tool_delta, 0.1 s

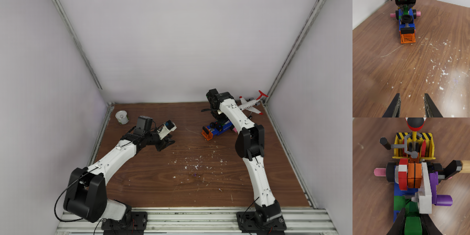R 253 786 621, 36 90 25, 55 2 -84, 22. L -52 710 443, 71 61 35, 44 0 -90, 33. Camera 879, -3 77 64, 100 4 0

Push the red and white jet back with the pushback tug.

R508501505498505498489 L500500500500500500501
